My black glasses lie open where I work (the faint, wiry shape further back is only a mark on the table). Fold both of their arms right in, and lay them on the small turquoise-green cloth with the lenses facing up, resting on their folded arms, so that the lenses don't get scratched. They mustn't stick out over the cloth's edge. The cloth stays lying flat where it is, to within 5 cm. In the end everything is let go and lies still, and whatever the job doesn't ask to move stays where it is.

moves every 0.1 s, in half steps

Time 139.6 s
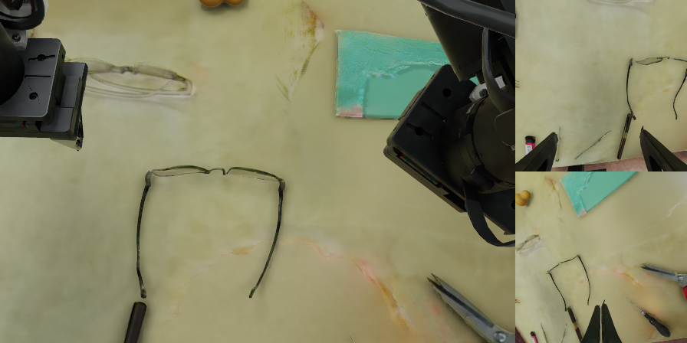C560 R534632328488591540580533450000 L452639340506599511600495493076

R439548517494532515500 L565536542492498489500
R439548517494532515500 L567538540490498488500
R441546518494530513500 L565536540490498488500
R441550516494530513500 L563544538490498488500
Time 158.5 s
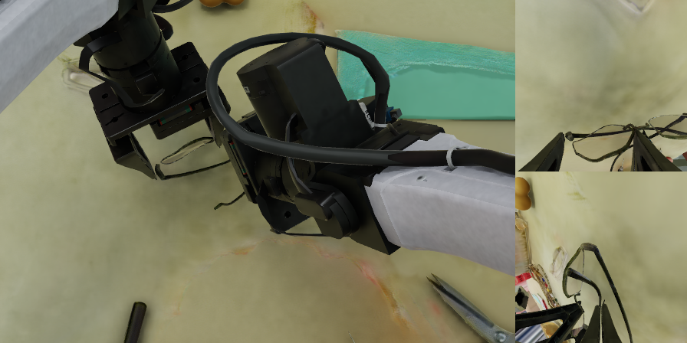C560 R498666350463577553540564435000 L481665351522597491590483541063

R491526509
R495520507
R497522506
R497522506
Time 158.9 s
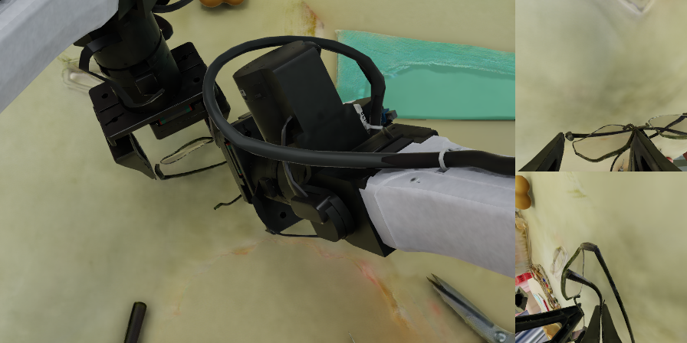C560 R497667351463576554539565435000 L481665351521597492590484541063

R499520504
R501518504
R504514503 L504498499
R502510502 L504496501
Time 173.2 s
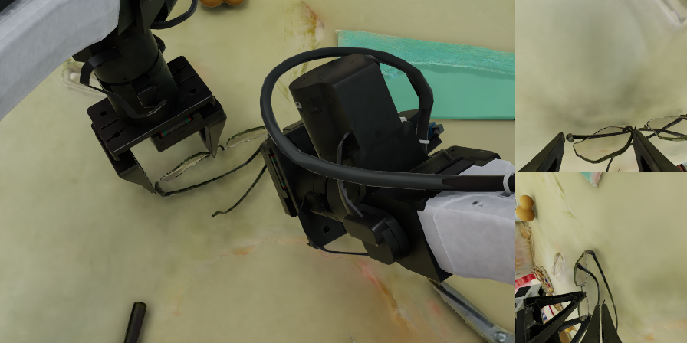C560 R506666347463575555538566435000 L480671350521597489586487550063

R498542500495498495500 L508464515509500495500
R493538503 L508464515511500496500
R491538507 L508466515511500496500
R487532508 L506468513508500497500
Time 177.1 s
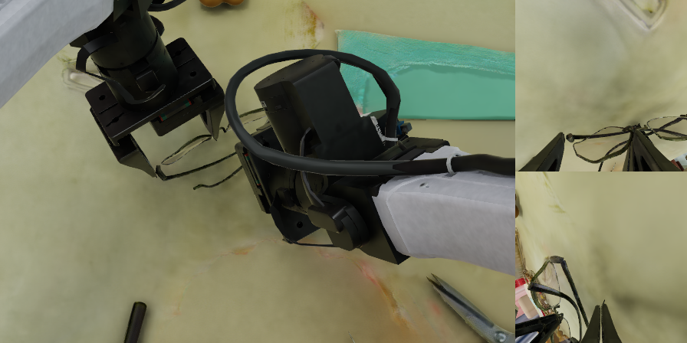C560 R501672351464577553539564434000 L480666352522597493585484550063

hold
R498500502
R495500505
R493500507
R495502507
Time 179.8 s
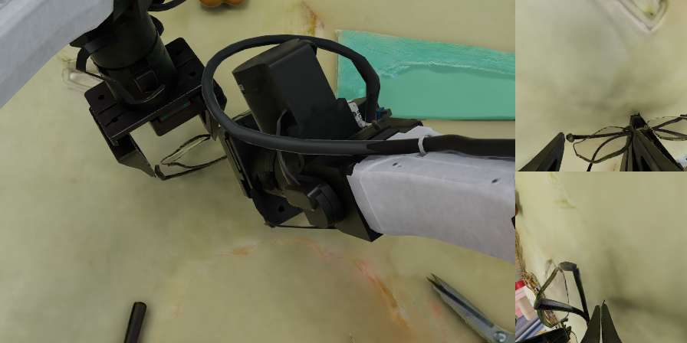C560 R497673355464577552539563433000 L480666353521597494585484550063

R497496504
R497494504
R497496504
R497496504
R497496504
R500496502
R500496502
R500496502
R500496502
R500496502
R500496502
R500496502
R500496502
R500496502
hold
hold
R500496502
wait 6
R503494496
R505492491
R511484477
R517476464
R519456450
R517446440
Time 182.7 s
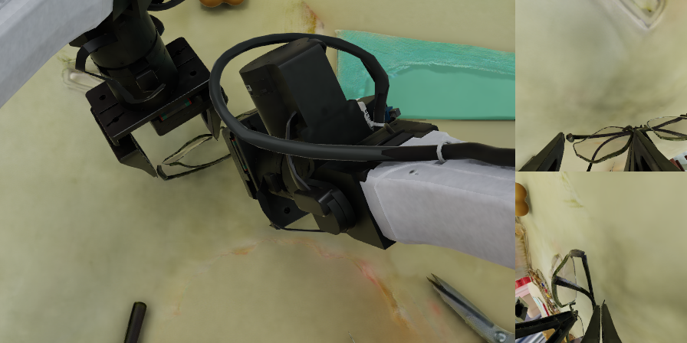C560 R498667352463576554539565435000 L480666352523597493585483550063

R514440433 L496502499
R519450426494502497500 L494502501
R520472436492502497500 L494502499
R520488446491504495500 L494502499
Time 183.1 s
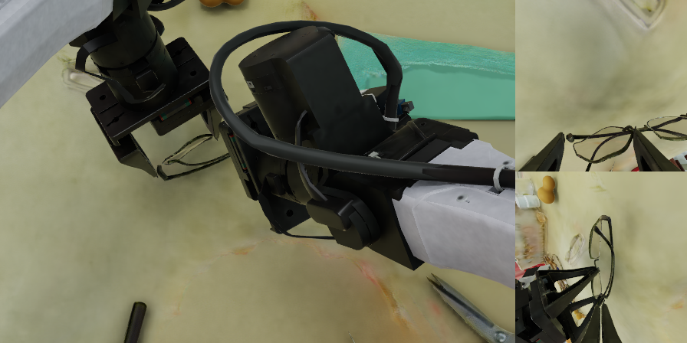C560 R498655346461573556538568437000 L480666352523597493585483550063

R520510460491502495500 L496502499
R519522468491502495500 L496502499
R518528472491502495500 L496502499
R518528474491502493500
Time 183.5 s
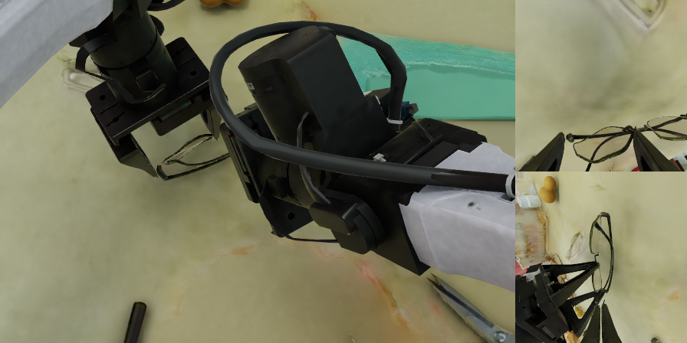C560 R498653344461574555537567436000 L480666352523597493585483550063

R518526474491502493500
R518526474493500493500
R513520480495500495500
R508512487
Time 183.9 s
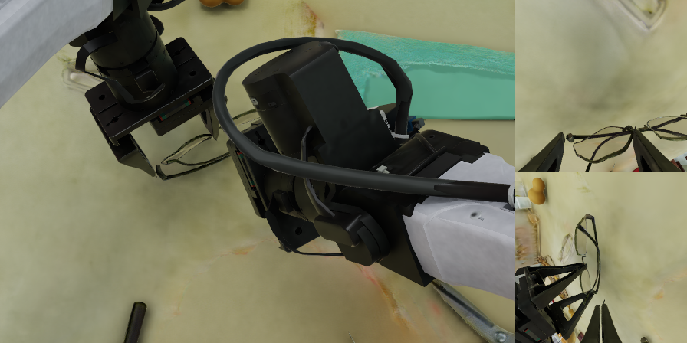C560 R500656341464576553539565434000 L480666352522597494585484550063

R503504494
hold
hold
hold
R511500492
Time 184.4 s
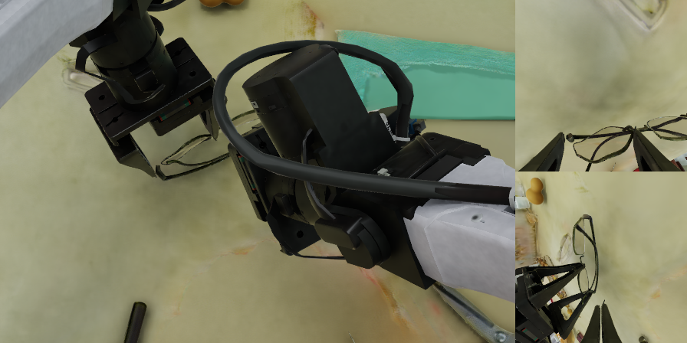C560 R500656341464577553539564434000 L480666352522597493585484550063

R520496485
R541488472
R556484464 L502498500
R549486471 L502498500502502500500
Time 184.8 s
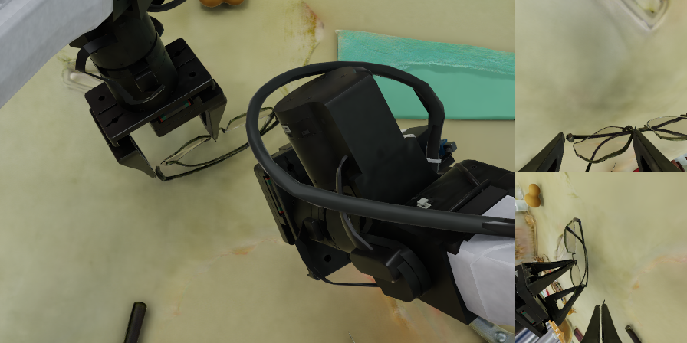C560 R507654335464577554538564434000 L480666352522597493585484550063

R551488471 L511494508508504501500
R556492464 L519490511514506502500
R556494464 L524488514518506503500
R556486464 L536480517526510504500
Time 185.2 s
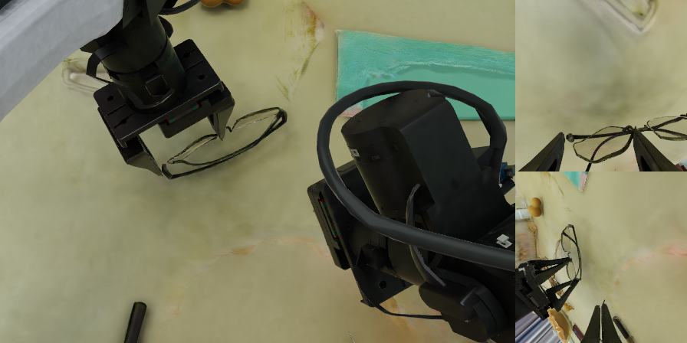C560 R516651328465576554538564433000 L482668354520598497587483547063

R556488460 L541468522532510505500
R552492463 L539460524534510505500
R552490463500494502500 L539456526536510505500
R556490460498494502500 L538458528538510506500
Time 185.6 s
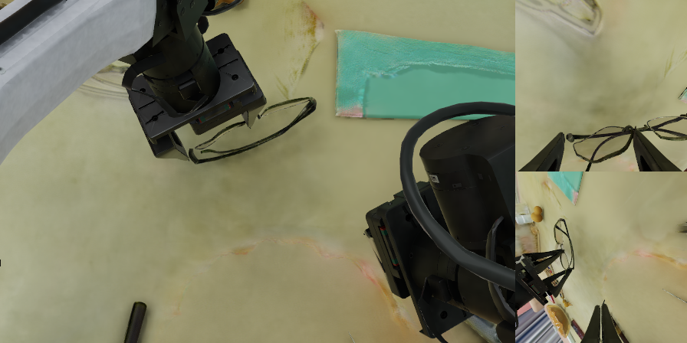C560 R527649321465576554537564433000 L489666357518598512590478539063

R552492461498494500500 L535464525534510505500
R548488463500492502500 L537466524535512507500
R553492459500492500500 L542466528541512508500
R541496468500492500500 L533468523535510507500
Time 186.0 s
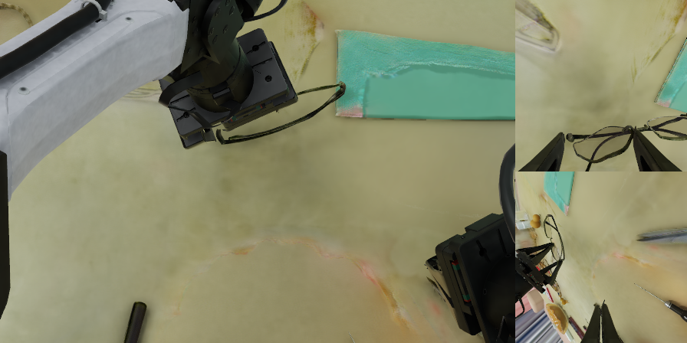C560 R537646314466576555536564433000 L496665361517595528592475529063

R526494477500490502500 L537466524537512508500
R519500483498490502500 L542464532541512508500
R512504488496492499500 L549462536547514509500
R501504494498492500500 L554462534549516511500
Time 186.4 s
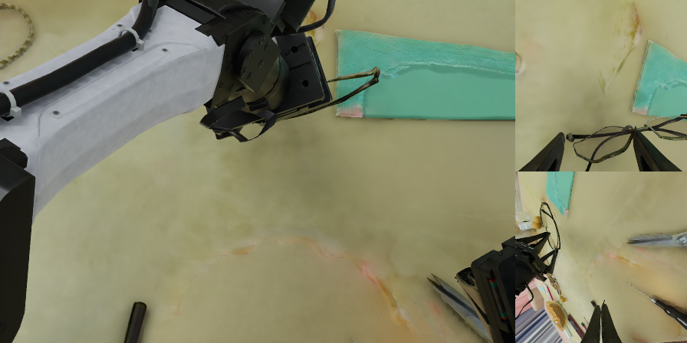C560 R541645311465576555537565433000 L504663367517587546595472517063

R496504499498494500500 L552464532551516514500
R498506500498494502500 L548462533551516514500
R498504502 L546468533548514515500
R498506502 L546472533548514517500
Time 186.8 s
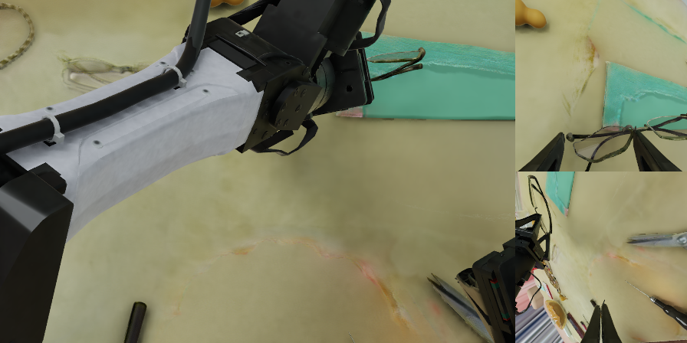C560 R541645311465576555538565434000 L512660372520575563596472503063

R496506501 L548480533548514517500
R498502502 L546498529543514521500
R498500502 L547522527541514524500
L547538527539512526500
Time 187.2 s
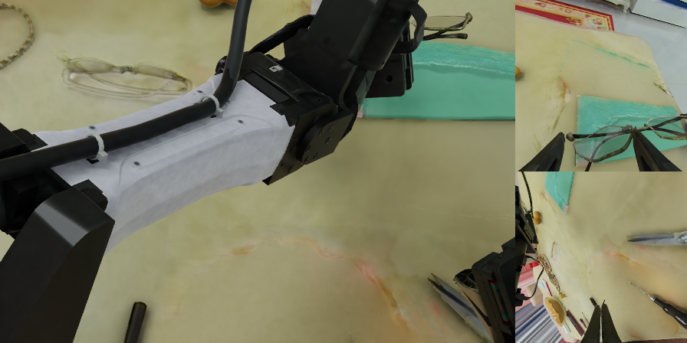C560 R541645311463576553539565434000 L523652379524552582596476486063

L547544523539512526500
L543542521535512523500
L532534515527510520500
L525534512521508519500
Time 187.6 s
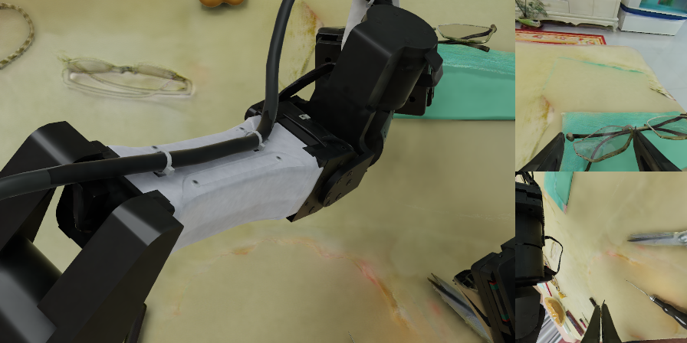C560 R541645311463576553539565434000 L530656383526537589596487477063

L525530512518506515500
L525528510517506511500
L523526507511504508500
L519518505509504505500
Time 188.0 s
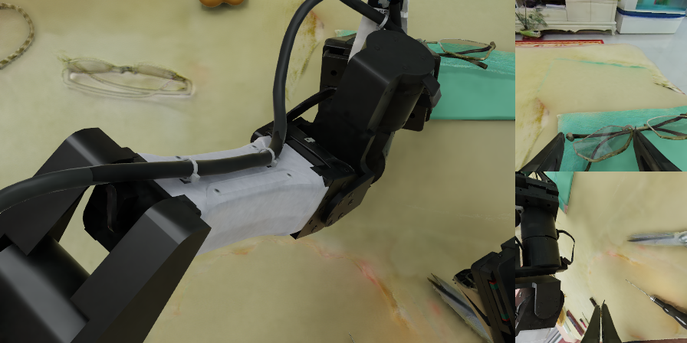C560 R541645311463576553539565434000 L531662384526534590596494474063

L517508507508502501500
L517506507508502499500
L516510504
L516512504
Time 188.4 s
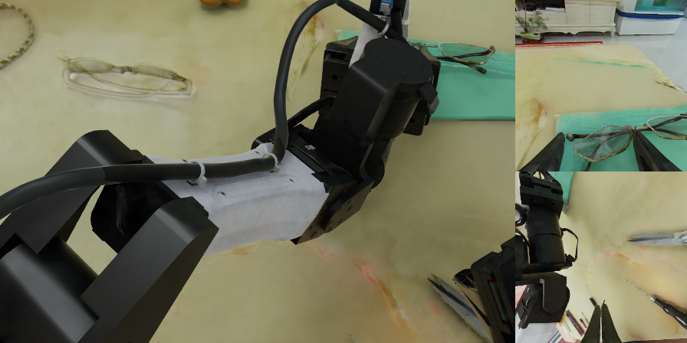C560 R541645311463576553539565434000 L532663384527532591596495474063

L514508502
L514504502
L514500502
L514500502
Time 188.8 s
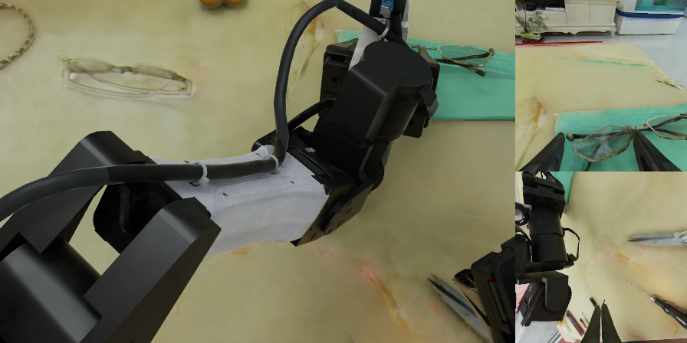C560 R541645311463576553539565434000 L532664384527532591596495473063

L514502502
L514500502
L510496503
L506492503
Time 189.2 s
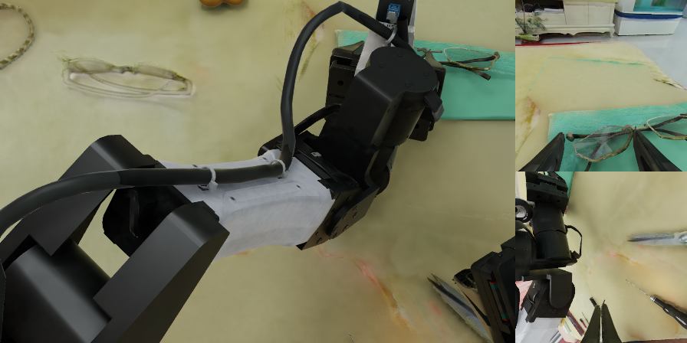C560 R541645311463576553539565434000 L533665384527531591596495473063

L502494502
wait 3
L499504504
L499508506
L499512506
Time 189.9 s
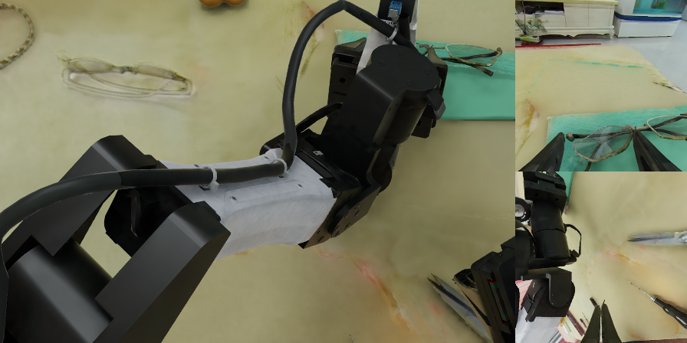C560 R541645311463576553538565434000 L534665385527530591596495473063

L497516506
L497514506
L497512506
L495508505
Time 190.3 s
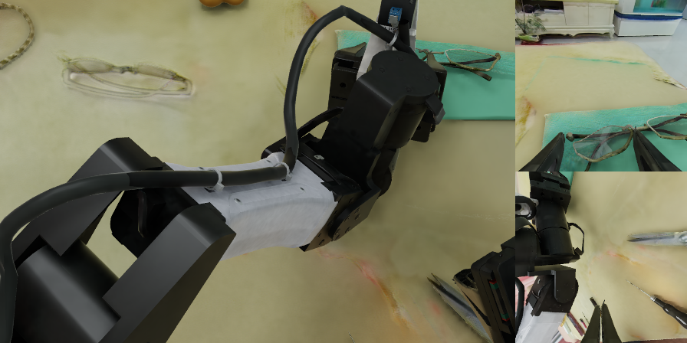C560 R541645311463576553538565434000 L534667385527530591596495473063

L495506503
L495506503
L495510503
L495512503
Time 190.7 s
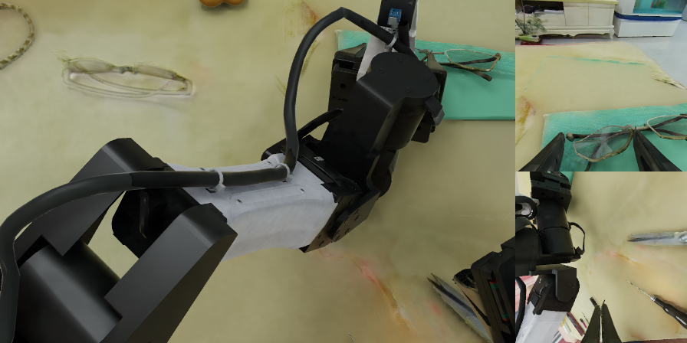C560 R541645311463576553538565434000 L534667385527530591596495473063

L495512503
L495508503
L495506503
L493506503
L493506503
L493506503
L496506501
L498506500
L498506500
L500506500
L500506500
L500506500
L500506500
L498506500
L498504500
L498504500
L498504500
L498504500
L498504500
L498504500
L498504500
L498504500
L498504500
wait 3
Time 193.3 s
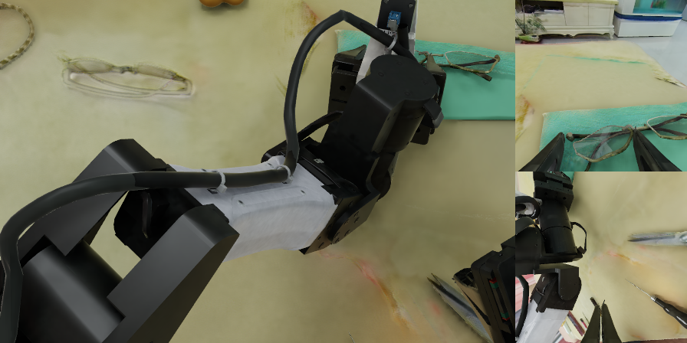C560 R541645311463576554538565434000 L534668385527530591596495473063

L498504500498500502514
L498504500498500502514
L498500500498500500508
L500494500
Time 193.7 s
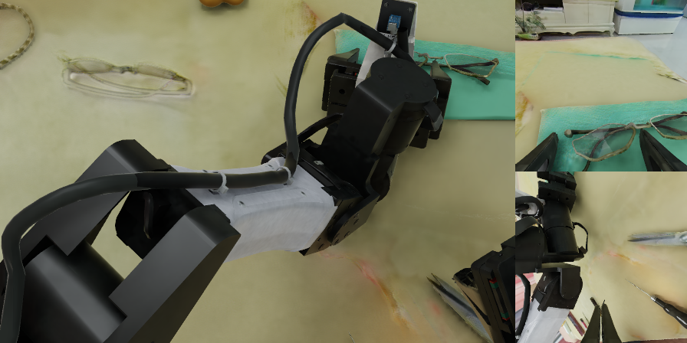C560 R541645311463576554538565434000 L534669385527531591596495473075

L500492502
L500492502
L500492502
L500490502
L498488498
L497486492
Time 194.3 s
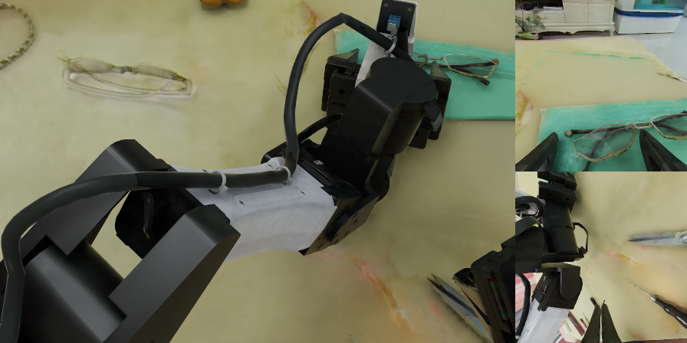C560 R541645311463576554538565434000 L534670385527531591596495473075

L494484483
L493476477
L492472471
L495466465
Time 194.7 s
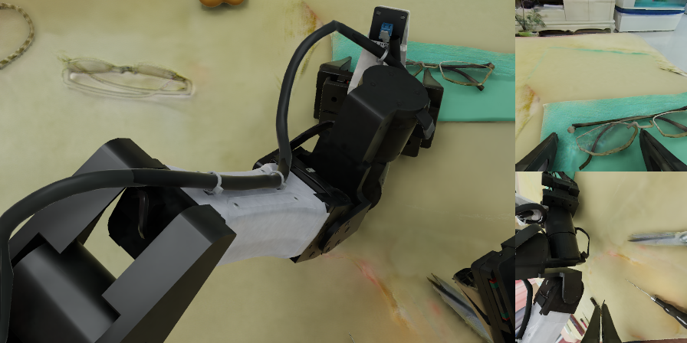C560 R541645311463576554538565434000 L532670382527533591596496473075

L494448457
L493428450505498495500
L498404443507498493500
L501382441509498491500
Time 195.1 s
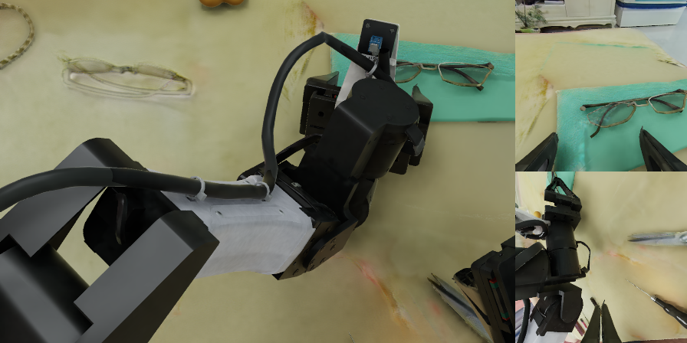C560 R541645311463576554538565434000 L528667375527535590596498472075

L501384450509498491500
L500398460507498491500
L500432472507498493500
L501458480505498497500
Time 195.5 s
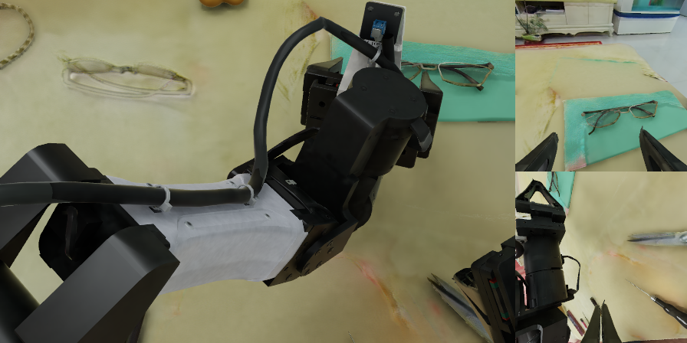C560 R541645311463576554538565434000 L528656371528532590596496472075

L502470484
L506466487505498497500
L506466487505498495500
L506466487505498495500
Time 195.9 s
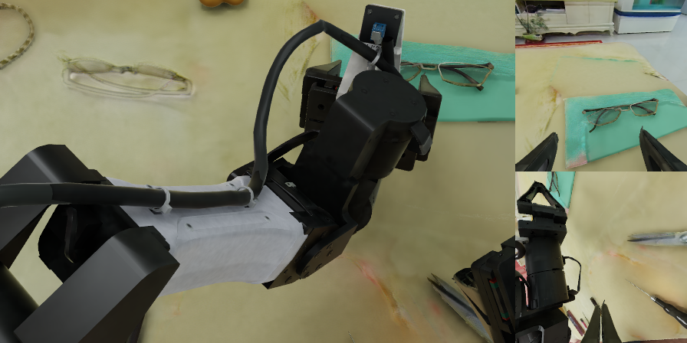C560 R541645311463576554538565434000 L528657371527533590596496472075

L506468489505498495500
L503472494505498497500
L500484498
hold
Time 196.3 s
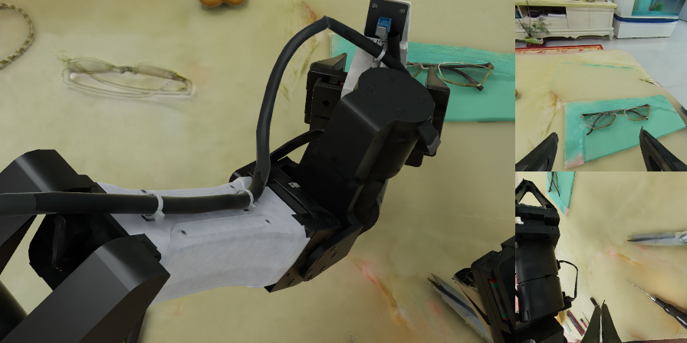C560 R541645311463576554538565434000 L528652369527530591596495473075

hold
hold
hold
hold
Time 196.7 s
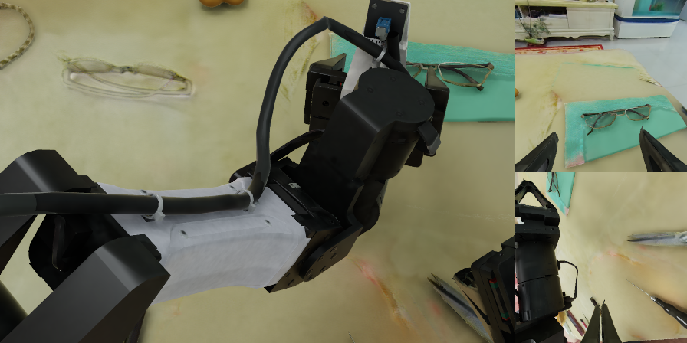C560 R541645311463576554538565434000 L528652369527530591596495473075

hold
hold
hold
hold
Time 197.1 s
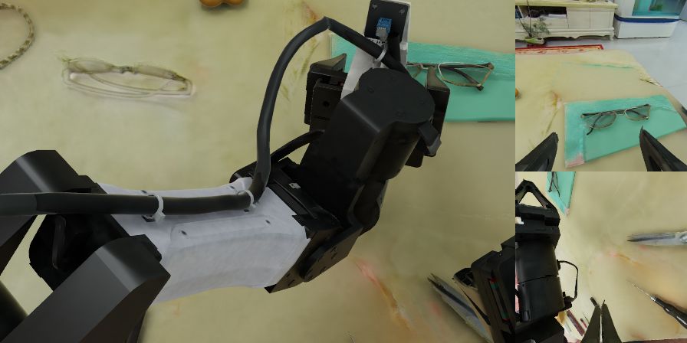C560 R541645311463576554538565434000 L528652369527530591596495473075

hold
hold
hold
hold
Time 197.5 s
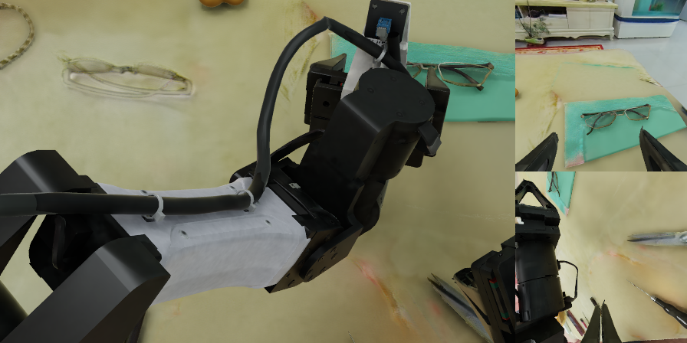C560 R541645311463576554538565434000 L528652369527530591596495473075

done
